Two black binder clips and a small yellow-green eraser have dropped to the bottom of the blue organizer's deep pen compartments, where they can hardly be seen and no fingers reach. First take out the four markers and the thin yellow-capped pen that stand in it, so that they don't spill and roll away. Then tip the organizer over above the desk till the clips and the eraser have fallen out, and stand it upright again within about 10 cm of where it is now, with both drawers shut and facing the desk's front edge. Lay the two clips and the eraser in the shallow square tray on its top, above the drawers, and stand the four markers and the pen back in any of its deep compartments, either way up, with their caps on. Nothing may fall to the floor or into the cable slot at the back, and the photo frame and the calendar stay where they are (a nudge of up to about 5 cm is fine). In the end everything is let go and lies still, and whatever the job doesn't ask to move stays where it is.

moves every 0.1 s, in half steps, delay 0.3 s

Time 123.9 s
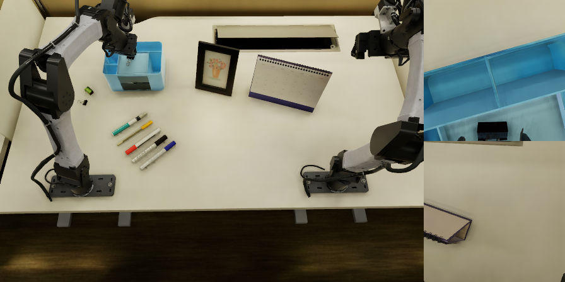C565 R614673398499589546600499504092 L434715430511593536597497478037

L450464475501458497500
L440482464496450497500
L434488458495446498500
L438492456494444497500
L439496455492442498500
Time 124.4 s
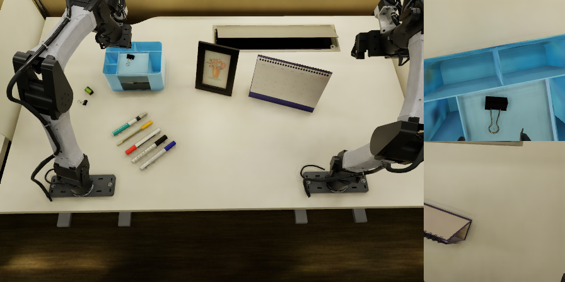C565 R614673398499589546600499505092 L432705428509593535599494490037

L441498454492442498500
L441500454492442498500
L440502453495442498500
L440502453495442498500
L442504452492442498495
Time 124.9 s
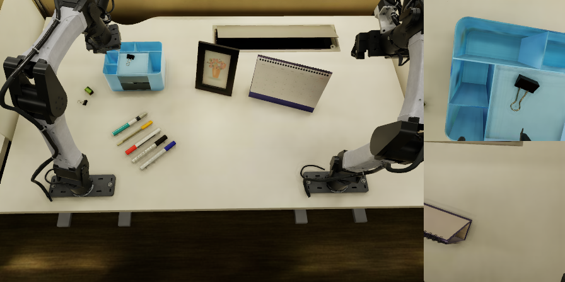C565 R614673398499589546600499505092 L423704421503595530597490523037

L443508454492442498495
L445514453490444499500
L446516450490444499500
L446518450491444500500
L447518449491444500500
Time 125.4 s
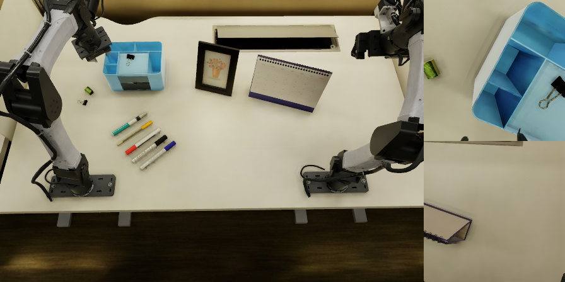C565 R614673398499589546600499504092 L416705415498597524583488555032

L447520449490444499500
L448522451490444499500
L450524450490444499500
L455524447489446497500
L457526446489446497500
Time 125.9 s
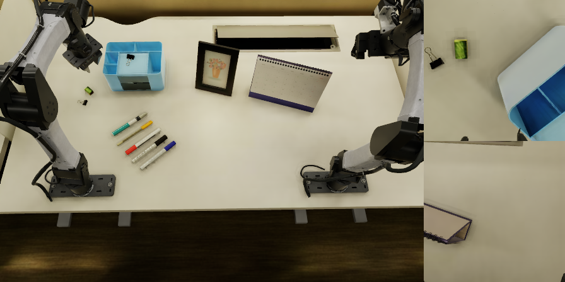C565 R614673398499589546600499505092 L408709408495599516560490580032

L459526449489448497500
L471520459492462498500
L480524468495474498500
L486528474496484500500
L487528475496490500500
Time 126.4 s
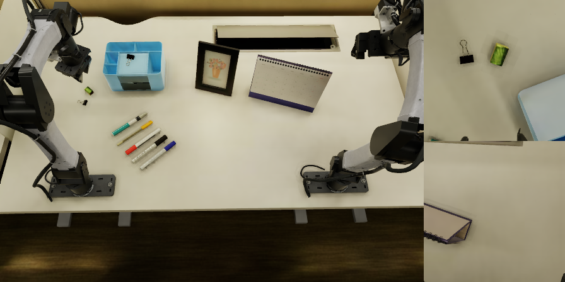C565 R614673398499589546600499505092 L401713402495600508530494595032

L488526482499492503500
L488524482499494503500
L488524482499494503500
L486522483499494503500
L486522483498494501500
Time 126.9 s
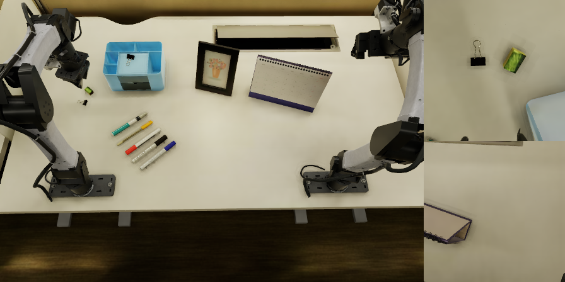C565 R614673398499589546600499504092 L400718400496600505522496597032

L489516483498494501500
L489512483
L491510484
L491510484
L491510484
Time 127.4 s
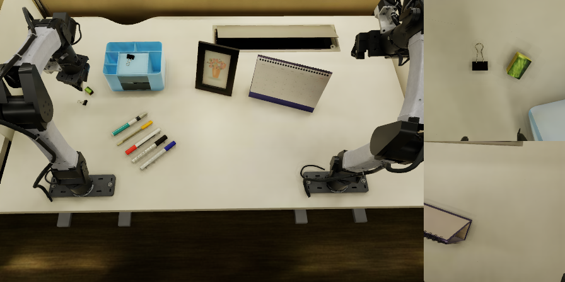C565 R614673398499589546600499505092 L399720399497600505520496598032

L490510485
L490510485
L491510484
L491510484
L491510484
L490508485
L490508485
L491504487
L492504489
L493502490
L493500490
L493500490
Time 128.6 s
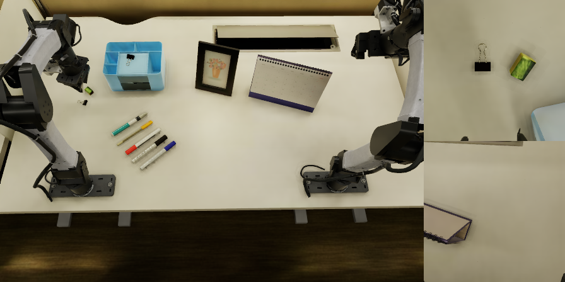C565 R614673398499589546600499504092 L399722399497600504519497598032

L491500491
L493500490
L493500490
L493500490
L493500490
L493500490
L492500493
L494500497
L495500498
L495500498
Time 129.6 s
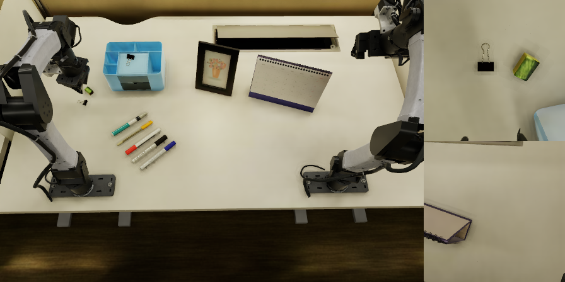C565 R614673398499589546600499504092 L399722398497600504519497598032

L495500498
L495500498
L495500498
L496500500
hold
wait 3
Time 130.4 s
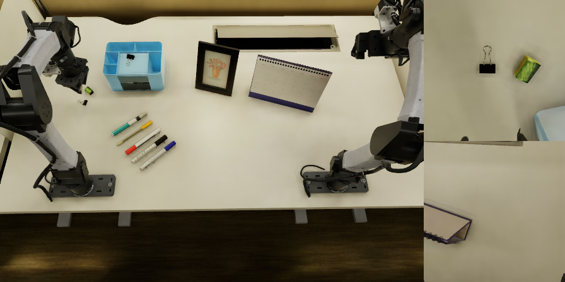C565 R614673398499589546600499504092 L398722398496600504518497598032

L494530497497502506500
L488560495495504512500
L487566489491504512500
L488574486489504513500
L489586488489506513500
L493580483485506510500
L497566481486506508500
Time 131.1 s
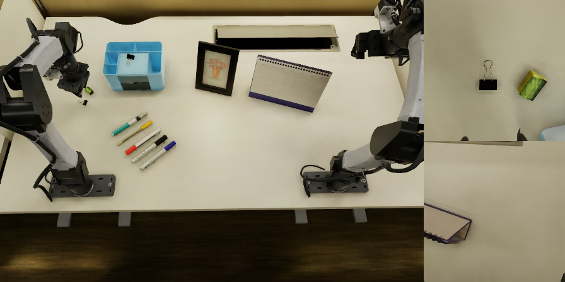C565 R614673398499589546600499504092 L396728398491599506518496598032

L499554489489506506500
L502546492490506503500
L503542489489506501500
L504536491491506500500
L504534491491506500500
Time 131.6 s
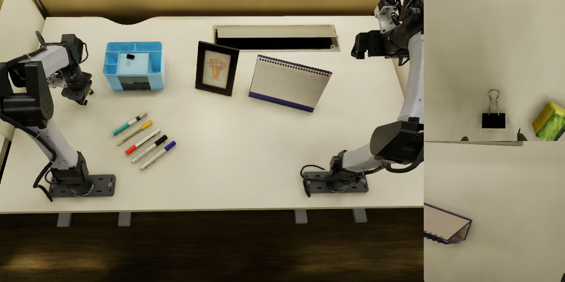C565 R614673398499589546600499504092 L394739397486599505518498598032

L506530490490506499500
L506526490488506499500
L507522492491506500495
L508520493491506500495
L506520494491506500494
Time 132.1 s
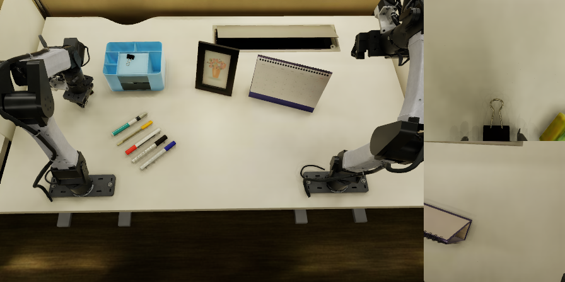C565 R614673398499589546600499504092 L394742397485599504519499598032

L505520493491504500494
L505520493491504500494
L506520494491504500494
L506520494491504500494
L506520494491504500494
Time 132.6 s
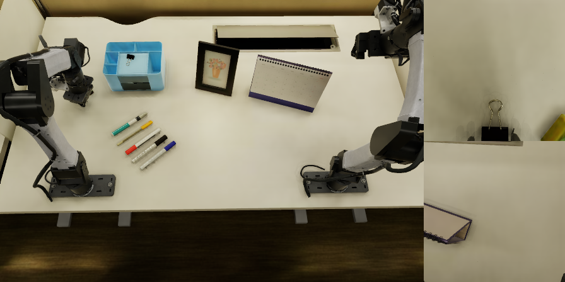C565 R614673398499589546600499504092 L394742396485599504519499598023

L506520494491504500495
L505518493491506500495
L504502500495504498507
L503488505496504497500
L502464512501502497500
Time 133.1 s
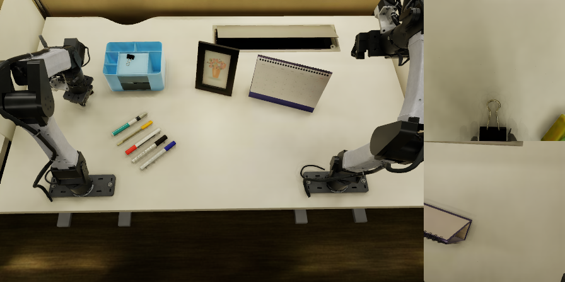C565 R614673398499589546600499504092 L394742396485599504519499598019

L502440521506502494500
L513408532510502493500
L524384535512500489500
L532370537516500487500
L535364536516498484500
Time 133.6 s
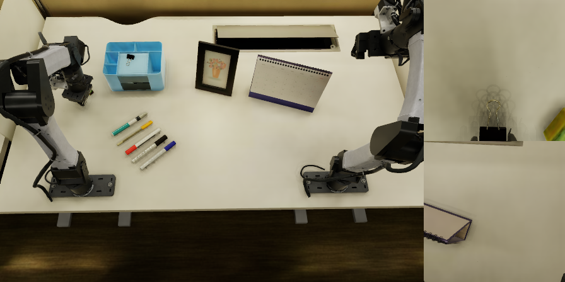C565 R614673398499589546600499504092 L394739396485599499519503598019

L538376532516498484500
L536390528515498485500
L528424521514498488500
L520454516513498491500
L516472509510500493500
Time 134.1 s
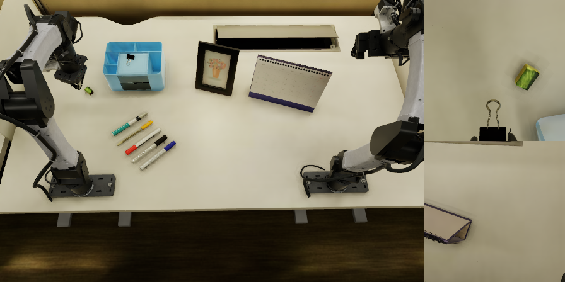C565 R614673398499589546600499504092 L397718399490600499519503598019

L515476506508500493500
L515474506508500493500
L515474506508500493500
L513474507507500496500
L513474507507500496500
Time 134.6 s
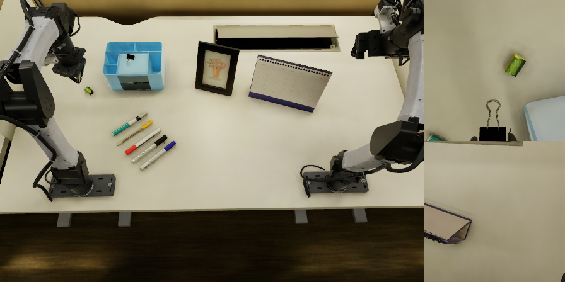C565 R614673398499589546600499504092 L398714401493600501518500598019

L513474507509500495500
L511474508509500495500
L511476508509500495500
L511476508507500496500
L513476507507500496500
L520470512510510497500
L530466518510520497500
L546458525512534498500
L556454531513544500500
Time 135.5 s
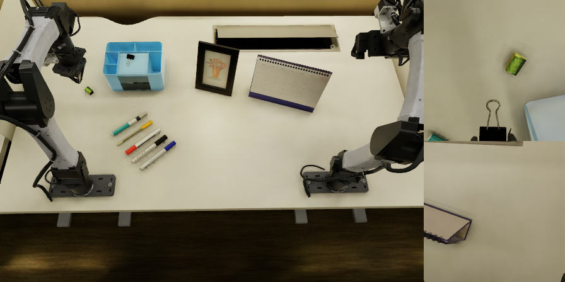C565 R614673398499589546600499504092 L399714401493600501518500598019

L561454533512550501500
L559454534510554501500
L558460535511554503500
L558464532511556503500
L558464532511556503500
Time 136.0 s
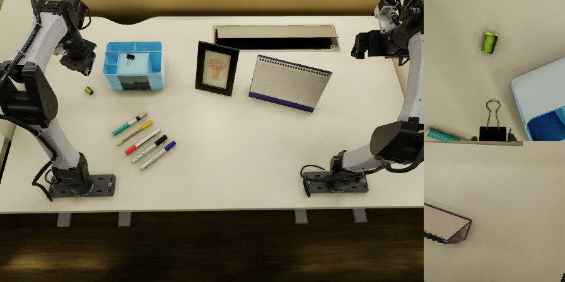C565 R614673398499589546600499504092 L407708405494599509539494592019

L559464534512556505500
L559468534512556505500
L561472533510556506500
L561476533512556505500
L561478533512556505500
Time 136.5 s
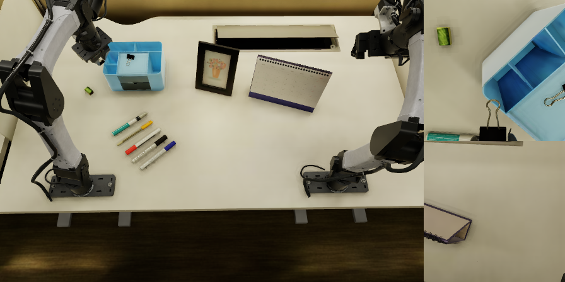C565 R614673398499589546600499504092 L419703411496599517568490573019

L564482534514556504500
L566482537514556501500
L567484536513558502500
L569484535513558502500
L567500527509556500500
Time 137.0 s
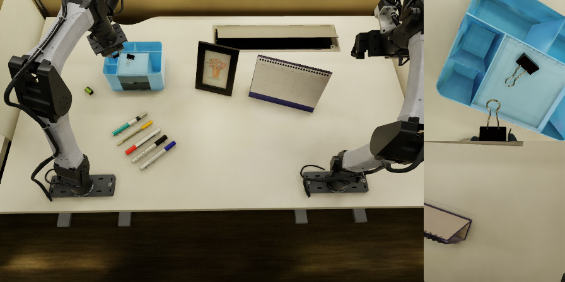C565 R614673398499589546600499504092 L430701416499597523588490546019

L565514519506552499500
L549534510504538498500
L537552501501526497500
L521564489497516499500
L516556484496512497500
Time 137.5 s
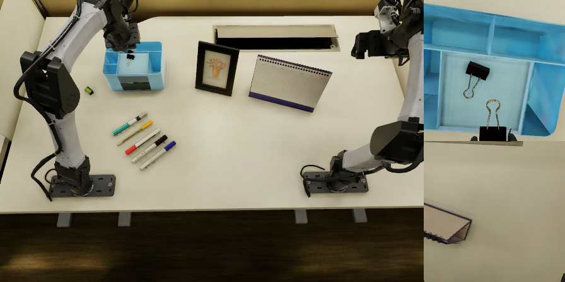C565 R614673398499589546600499504092 L440703422504596528598491516019

L516532487498508496500
L515514490500508496500
L517498493502506495500
L514494492502506495500
L515490494502506495514
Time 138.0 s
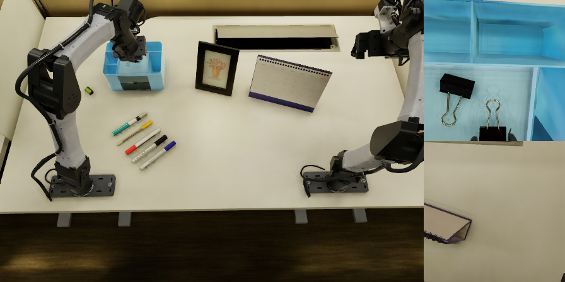C565 R614673398499589546600499504092 L442715422505596526599493509019

L515490494502506495512
L515488494502506495506
L515488494502506495500
L513488495502506495500
L515488494502506495500
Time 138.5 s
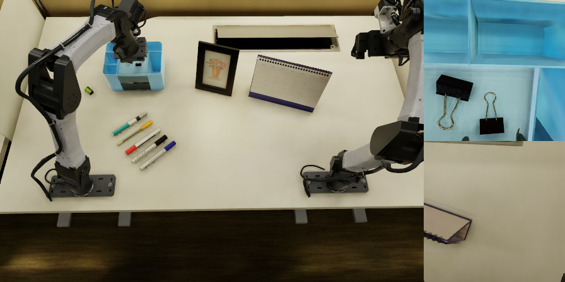C565 R614673398499589546600499504092 L442716422505596526599493509031

L513460500505506493500
L514434504507506492500
L489410497509510491500
L465396494514514488500
L441420480518524488511
L429434477525530487511
L428460464522538490505
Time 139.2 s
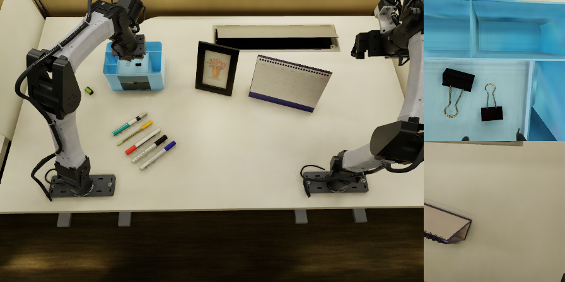C565 R614673398499589546600499504092 L441712421505597525600493507031

L434484458517544493507
L437496459517546493507
L440496460518548490500
L441494462520548491500
L444496464522548490500
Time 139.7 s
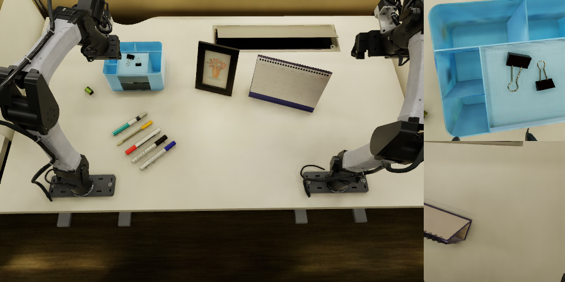C565 R614673398499589546600499504092 L423706416512593534599490493046

L449498464524550489500
L451502465524550489505
L453506468527550490505
L454506470529550491500
L478496480525542491500
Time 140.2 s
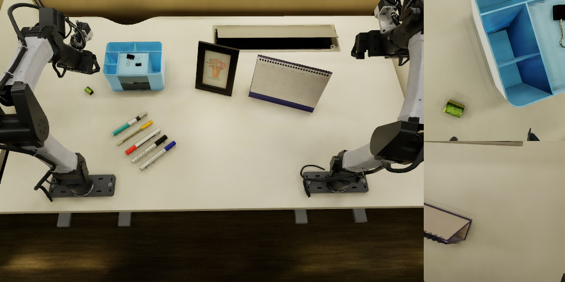C565 R614673398499589546600499504092 L405711408522590537595488472049

L479496482526542493500
L477500483527540490500
L468510479525538491500
L477512483522536490500
L494508489516530491500
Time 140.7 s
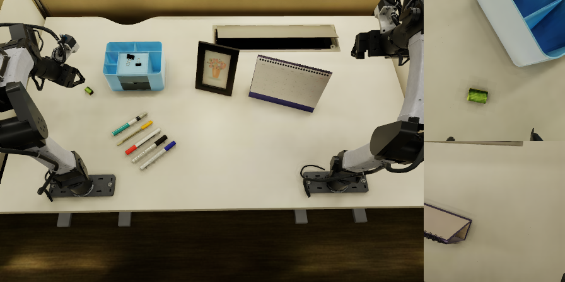C565 R614673398499589546600499504092 L393716403532586539587489453052

L507512496513524491500
L515514503512518489500
L515518506510514490500
L511514508510512490500
L511510508510510490500
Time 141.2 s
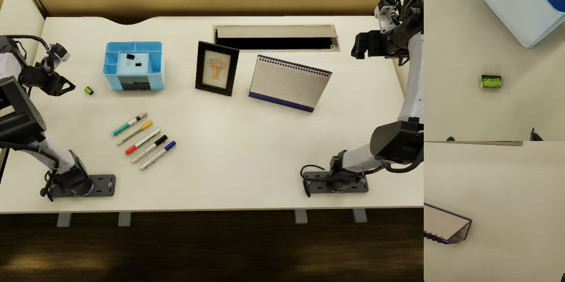C565 R614673398499589546600499504092 L386720400538583540579492440052

L511510508510508490500
L510510506509508491500
L510510506508508489500
L510504506508506489500
L511498503508504489500
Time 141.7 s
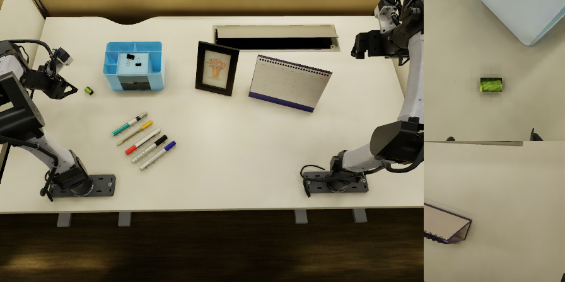C565 R614673398499589546600499504092 L387724401541582540576494436052

L511494503507504492500
L511492503507504492500
L509492504507502492500
L509492504507502492500
L509492504507502492500
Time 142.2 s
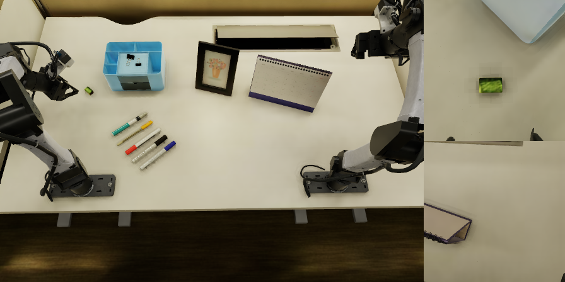C565 R614673398499589546600499504092 L387726402542581540575493434052

L511492503507502492500
L511492503507502492500
L511492503507502492500
L511490503507502492500
L511490503507502492500
L511490503507502492500
L511488503507502492500
L521514518506500494500
L532538533506498499500
L536540524
L543550520494496494500
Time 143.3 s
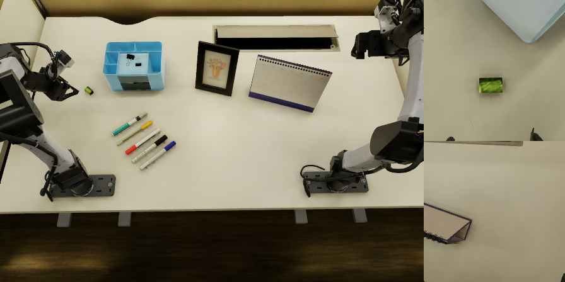C565 R614673398499589546600499504092 L386727402542581541575495434052

L540550528498494496500
L540544524497496495500
L534536509493496492500
L523522505496496493500
L519514506498498492500
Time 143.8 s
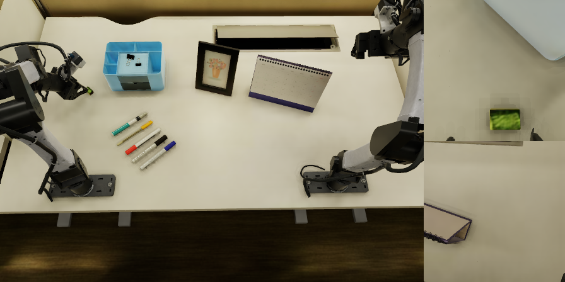C565 R614673398499589546600499504092 L391736409538581545576501435052

L521512505498500492500
L519510506500500491500
L520506503501502493500
L518504499501502493500
L518502499501502493495
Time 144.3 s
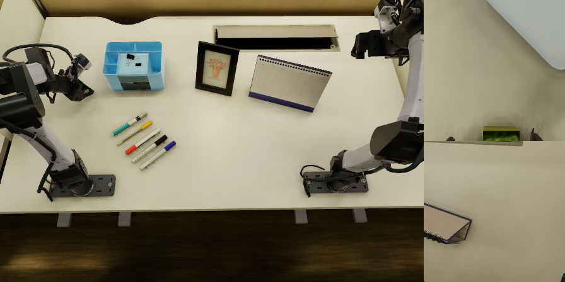C565 R614673398499589546600499504092 L393740411537582544577499437052

L516500500501502493495
L516500500501502493494
L513500500501502493494
L515500499501504493494
L515500499501504493494
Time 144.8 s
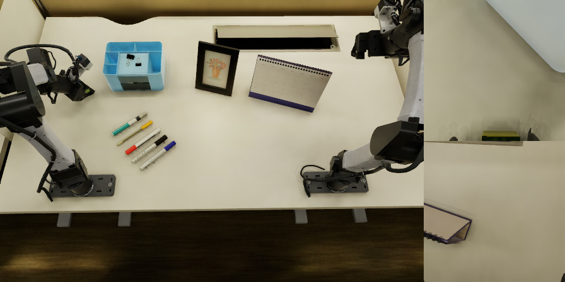C565 R614673398499589546600499504092 L394741411537582545578499437047

L515500499501504493494
L515500499501504493494
L516498500501504493494
L514498501501504493494
L513498500502502495494
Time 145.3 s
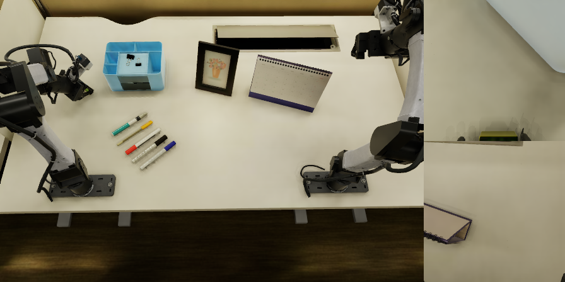C565 R614673398499589546600499504092 L394741411537582545578499437036

L512496501502502495494
L510496501500502496494
L510496501502502495494
L510496501503502496495
L510496501502502495507
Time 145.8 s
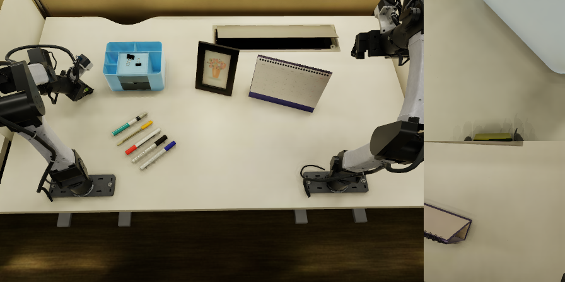C565 R614673398499589546600499504092 L394741411538581544578498437028

L507480505503502496500
L505462509505502497500
L500436513508502498500
L496410522513502500500
L501372531519502501500
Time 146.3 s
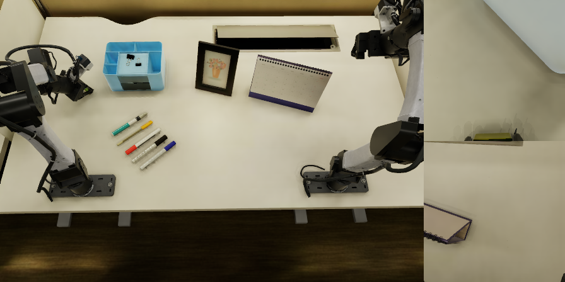C565 R614673398499589546600499504092 L394741411538581544578498437027

L507344535522500502500
L517334532522500502500
L525334530518500499500
L522352524515500499500
L519368522515498499500
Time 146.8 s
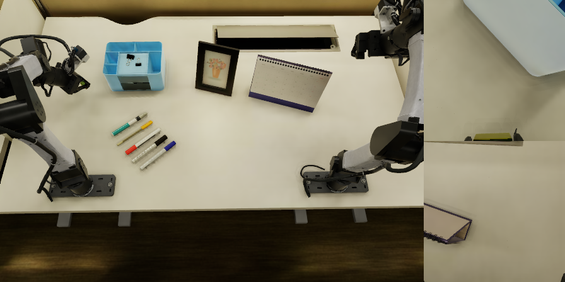C565 R614673398499589546600499504092 L395728410539582542577495437027

L513410516512498498500
L512442509509498495500
L509466504505498493500
L511474503504500491500
L511476503504500491500
